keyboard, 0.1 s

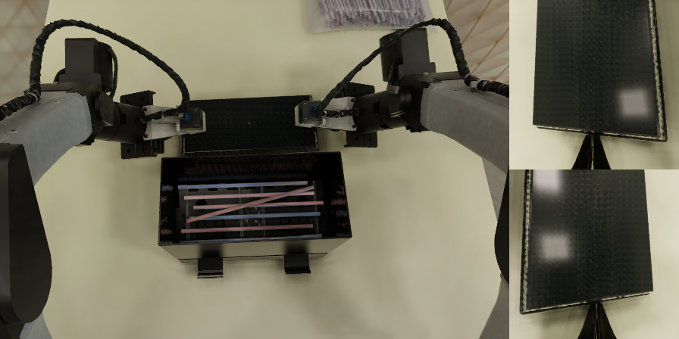R 135 652 350, -54 80 26, -5 -33 94, 3. L -123 651 331, 51 81 30, 4 32 -95, 4. Camera 670, 2 93 37, 100 -2 0

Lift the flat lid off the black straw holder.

R> d6 r10 w1 i1 l1 x1 L> a5 r10 w1 i1 x1
